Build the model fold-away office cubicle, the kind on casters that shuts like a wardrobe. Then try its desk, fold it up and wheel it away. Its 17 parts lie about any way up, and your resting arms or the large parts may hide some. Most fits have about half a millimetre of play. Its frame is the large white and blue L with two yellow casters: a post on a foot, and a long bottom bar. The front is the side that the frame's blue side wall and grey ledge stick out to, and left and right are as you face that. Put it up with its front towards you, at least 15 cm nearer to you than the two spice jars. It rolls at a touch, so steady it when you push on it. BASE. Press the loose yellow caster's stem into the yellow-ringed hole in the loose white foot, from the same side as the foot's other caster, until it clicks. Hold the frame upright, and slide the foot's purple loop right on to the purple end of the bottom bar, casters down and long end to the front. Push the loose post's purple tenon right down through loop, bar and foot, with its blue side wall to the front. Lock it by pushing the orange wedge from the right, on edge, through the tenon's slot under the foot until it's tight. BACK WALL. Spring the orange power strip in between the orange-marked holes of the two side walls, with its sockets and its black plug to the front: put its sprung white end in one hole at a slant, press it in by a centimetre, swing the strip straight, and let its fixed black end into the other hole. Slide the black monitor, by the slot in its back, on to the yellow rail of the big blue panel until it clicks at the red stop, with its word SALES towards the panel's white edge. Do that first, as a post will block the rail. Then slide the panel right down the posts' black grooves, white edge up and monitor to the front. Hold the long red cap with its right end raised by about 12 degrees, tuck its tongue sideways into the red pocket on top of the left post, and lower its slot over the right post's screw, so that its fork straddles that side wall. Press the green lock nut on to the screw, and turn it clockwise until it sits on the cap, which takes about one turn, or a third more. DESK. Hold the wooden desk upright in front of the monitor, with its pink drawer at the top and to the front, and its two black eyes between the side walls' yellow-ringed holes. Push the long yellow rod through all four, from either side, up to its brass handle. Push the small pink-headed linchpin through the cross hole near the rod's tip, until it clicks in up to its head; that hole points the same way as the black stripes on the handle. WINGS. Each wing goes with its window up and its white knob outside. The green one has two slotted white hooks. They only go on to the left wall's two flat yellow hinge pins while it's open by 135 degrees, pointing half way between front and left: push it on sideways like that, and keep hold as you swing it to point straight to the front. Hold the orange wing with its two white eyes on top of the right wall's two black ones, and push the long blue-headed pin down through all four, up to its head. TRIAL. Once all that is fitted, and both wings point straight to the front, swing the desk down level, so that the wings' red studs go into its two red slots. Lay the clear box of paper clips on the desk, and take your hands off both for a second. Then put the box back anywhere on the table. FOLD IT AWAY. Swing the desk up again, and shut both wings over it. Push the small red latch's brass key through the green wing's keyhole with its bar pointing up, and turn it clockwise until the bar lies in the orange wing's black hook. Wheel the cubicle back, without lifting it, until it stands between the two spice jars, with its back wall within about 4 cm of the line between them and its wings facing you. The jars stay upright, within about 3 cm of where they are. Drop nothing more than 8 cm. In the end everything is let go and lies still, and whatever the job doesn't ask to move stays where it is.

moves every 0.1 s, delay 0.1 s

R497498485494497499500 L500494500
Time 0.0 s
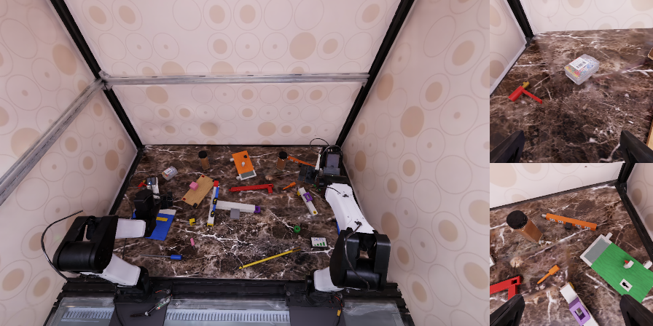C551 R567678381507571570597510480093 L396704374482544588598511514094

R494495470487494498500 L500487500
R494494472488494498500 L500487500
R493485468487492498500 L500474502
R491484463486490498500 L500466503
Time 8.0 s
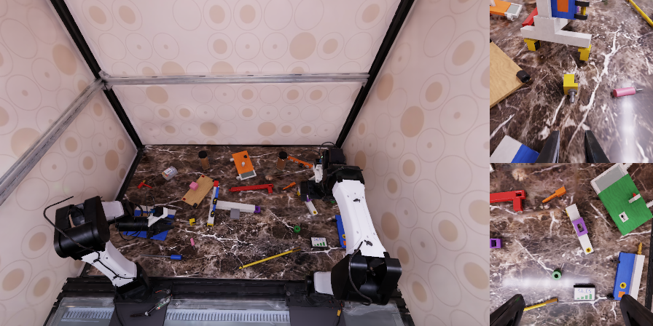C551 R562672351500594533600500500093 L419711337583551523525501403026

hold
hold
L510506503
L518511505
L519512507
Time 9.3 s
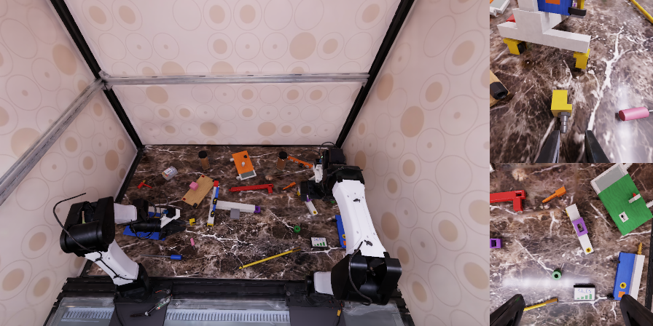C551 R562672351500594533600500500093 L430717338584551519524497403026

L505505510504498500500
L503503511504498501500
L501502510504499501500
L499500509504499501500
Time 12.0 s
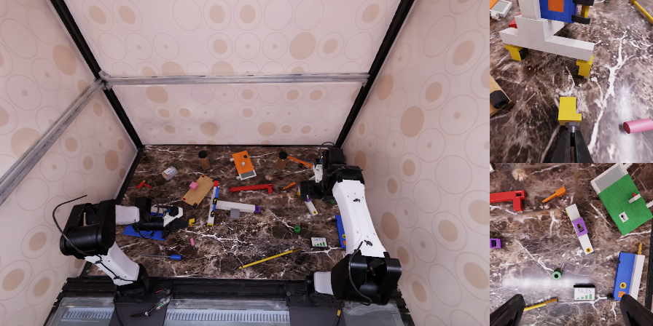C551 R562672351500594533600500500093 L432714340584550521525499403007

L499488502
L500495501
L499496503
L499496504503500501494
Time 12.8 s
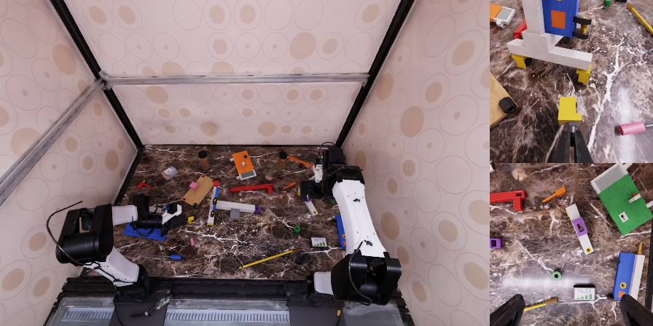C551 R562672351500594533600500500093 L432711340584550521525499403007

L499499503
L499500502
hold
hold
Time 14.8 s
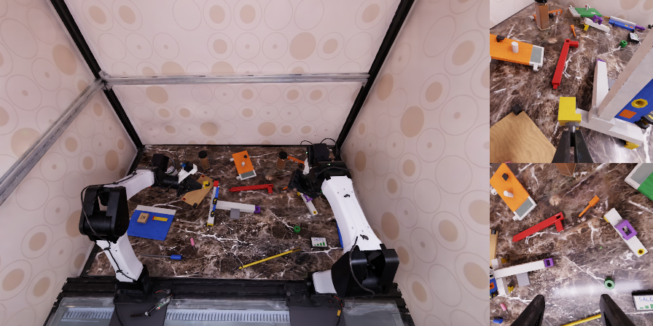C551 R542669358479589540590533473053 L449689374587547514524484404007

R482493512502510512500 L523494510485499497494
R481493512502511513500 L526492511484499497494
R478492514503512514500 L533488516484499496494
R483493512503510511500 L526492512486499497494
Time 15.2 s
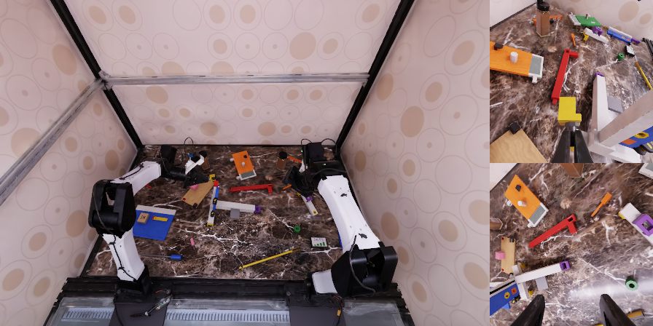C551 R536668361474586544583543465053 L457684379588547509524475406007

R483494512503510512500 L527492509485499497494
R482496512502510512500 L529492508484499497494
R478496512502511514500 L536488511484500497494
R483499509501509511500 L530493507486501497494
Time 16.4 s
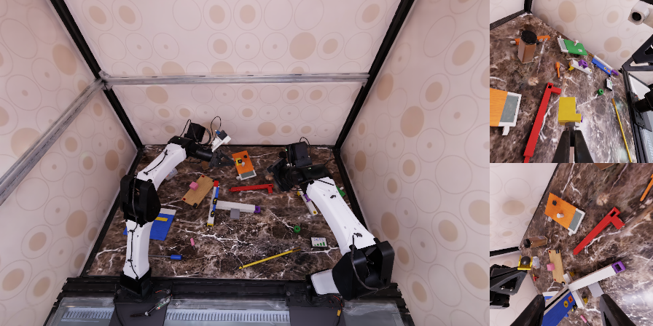C551 R519662368460573556554568450053 L486666387591542498520451415007

R482499514501512513500 L519503495488501499494
R478498517502515515500 L507509498490500499494
R472498518502517518500 L502511501492500499494
R474497518502517518500 L501511501494500499494
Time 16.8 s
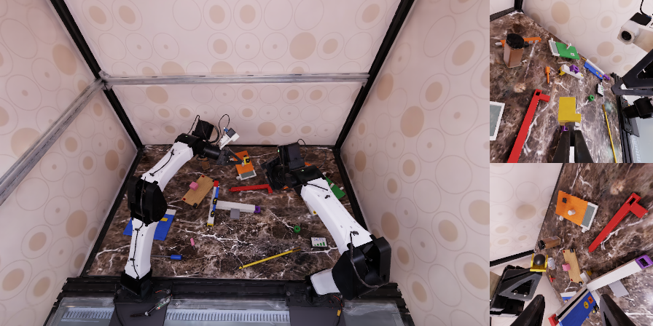C551 R511661371456567560539574446053 L491664385591542494520446418007

R481496517503516515500 L501511501495500499494
R487498518503514512500 L501511502495501499494
R491501517503511509500 L501511502496501499494
R493504516502509507500 L501510502
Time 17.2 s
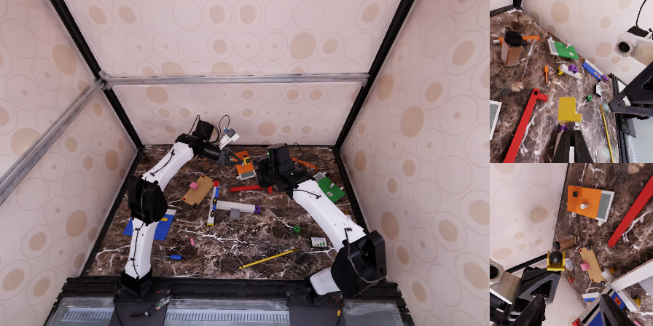C551 R504660374455560566523579443053 L491666385591541492519443420007

R495505514501507505500 L500502501
R495505511502506504500 L499495500
R495504510502506504500 L499495500
R495503510502506503500 L499496501
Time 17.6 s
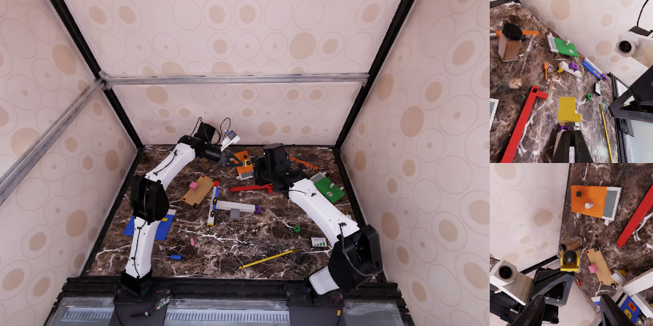C551 R502660377455558568516580443053 L492668385591541491519441421007

R495504510502505503500 L499496501
R498505508501504502500 L499496500
R500503507502503501500 L500496500
R502502505502503501500 L500496500
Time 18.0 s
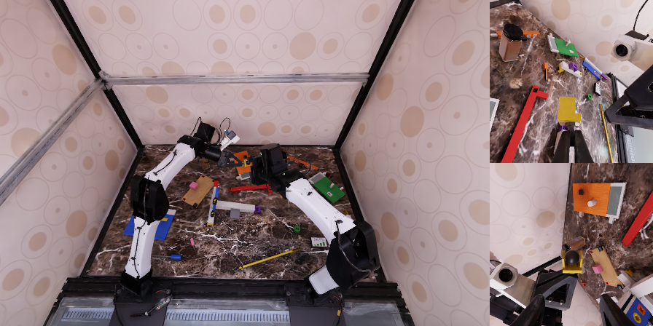C551 R500661378455557569513581442053 L491668385591541491519441421007

R502502504502503500500 L500496500
R502503504 L500496500
R502504503 L500496500
R502504502 L500496500
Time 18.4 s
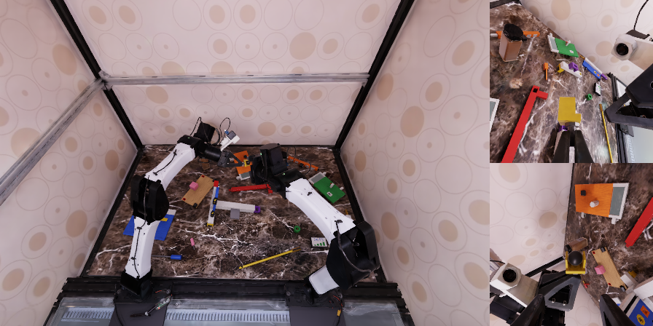C551 R500661379456555571512582443053 L491668385591541491519441421007

R502504501 L500497500
R501502501 L500497500
L500497500
L500497500
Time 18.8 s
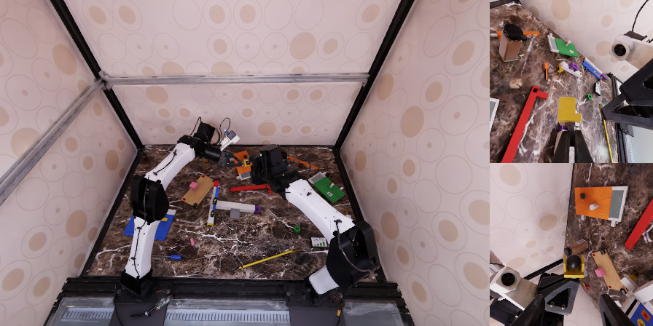C551 R501661380457555571511582444053 L491668385591541491519441421007

L500497500
L500497500
L500497500
L500497500
L500497500
L500497500
L500498500
hold
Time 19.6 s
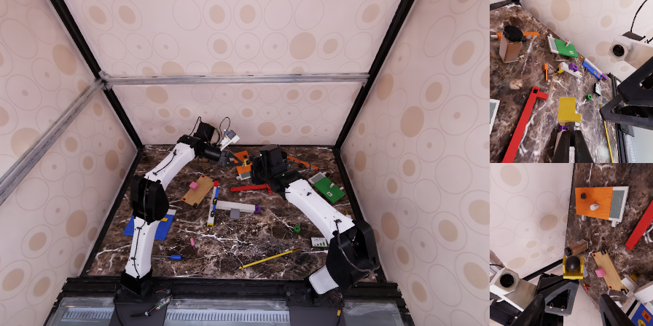C551 R501662380457555571511582444053 L491667385591541492519442421007

hold
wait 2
R496506507499498499500
R493510512499497498500
R491511516500497497500
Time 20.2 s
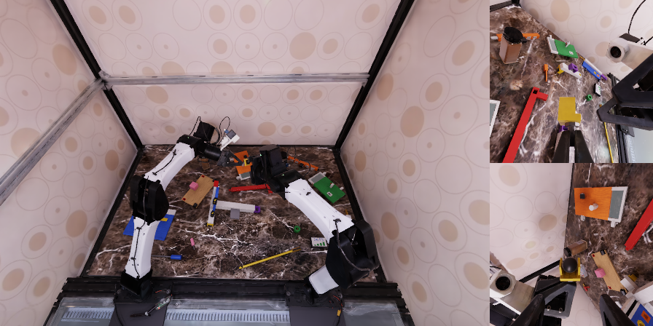C551 R500665380458558570513580441053 L491667385591540492519442420007

R492499513503497499500
R492488513505497501500
R492484513506498502500
R491486514506498502500
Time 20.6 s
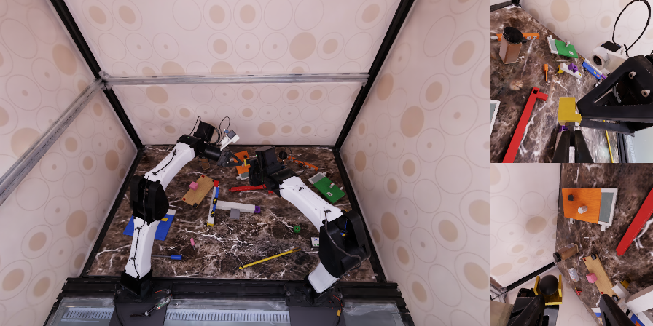C551 R498670383458560568515578440053 L491667385591540492519442420007

R492490513505498501500
R493491512504498501500
R493490511504498501500
R493491511504498501500
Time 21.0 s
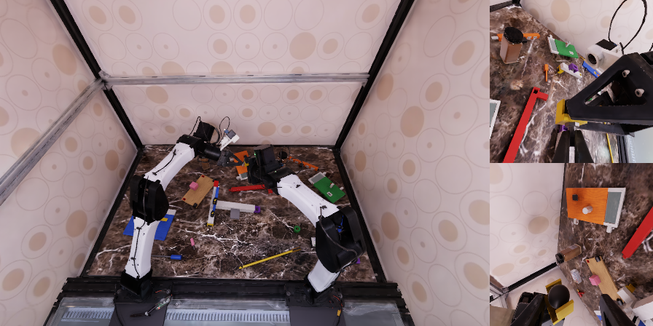C551 R497671386458560568515579440053 L491667385591541492519442420007

R494490509504498501500
R495488508504498501500
R496486506504498501500
R496485506504498502500
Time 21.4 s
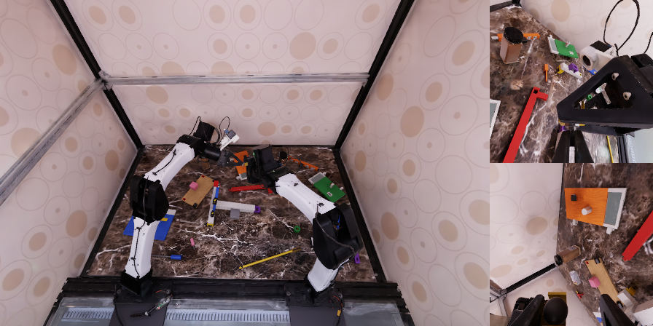C551 R497672387458560568516579440053 L491667385591541492519442420007

R496485505504498502500
R496485505504498502500
R497487504504499501500
R498492503
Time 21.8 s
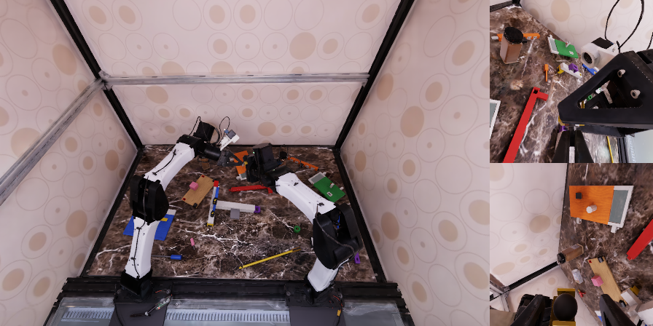C551 R495669388457558569516580443053 L491667385591541492519442420007

R500497501
hold
R501500500500500500460
R500500500500500500460
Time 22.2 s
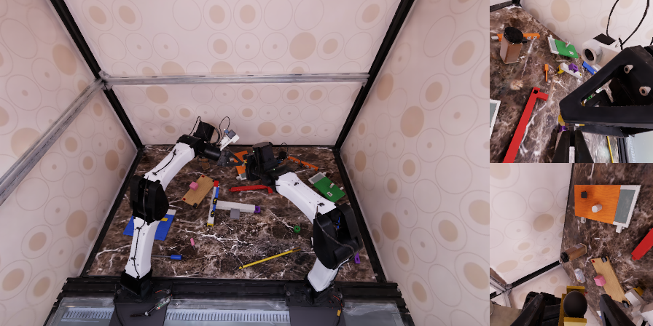C551 R495669388456557570516581444035 L491667385591541492519442420007

R500500500500500500466
R500500499500500500479
R500500500500500500480
R500500500500500500480
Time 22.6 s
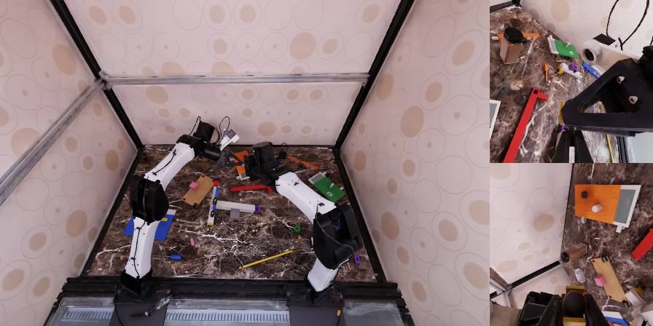C551 R495669388456557570516581444022 L491667385591540492519442420007

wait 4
R500500500500500500532
R500500500500500500532
R500500500500500500526
R501500500
hold
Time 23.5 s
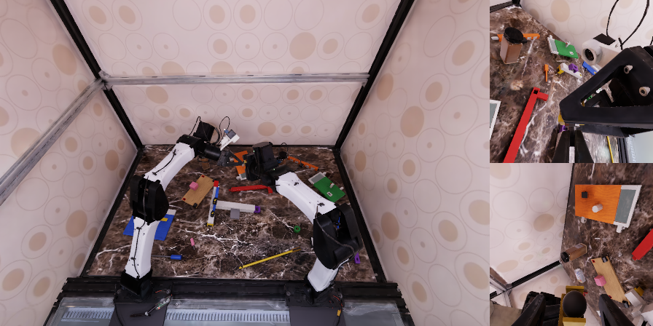C551 R495669388456557570516581444052 L491667385591541492519442420007

R500500499
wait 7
R505495493
R509489486
R513484479
R515482473
R512490479
R508502486497500498500
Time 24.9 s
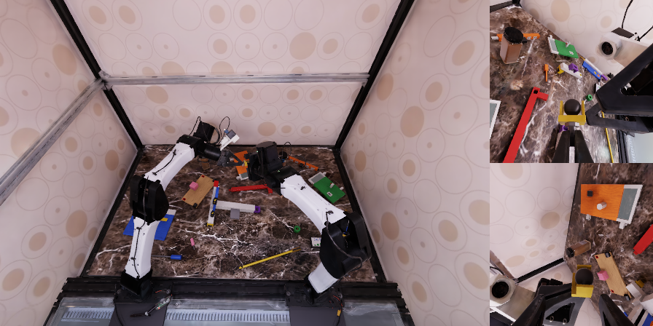C551 R498660383455553572514584447052 L491667385591541492519442420007

R505511492495500497500
R505515493495500497500
R504513494496500498500
R504511495496500498500
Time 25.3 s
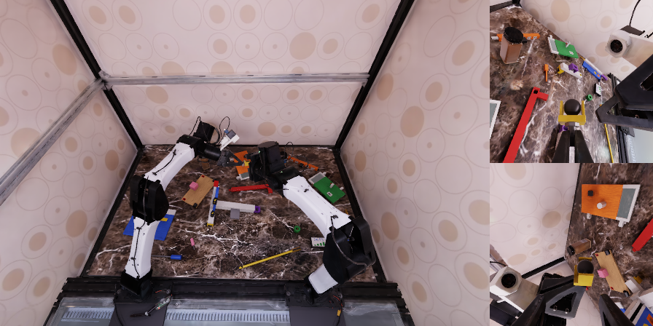C551 R499661382456554571515583446052 L491667385591541492519442420007

R503508496497500498500
R502503498
hold
hold
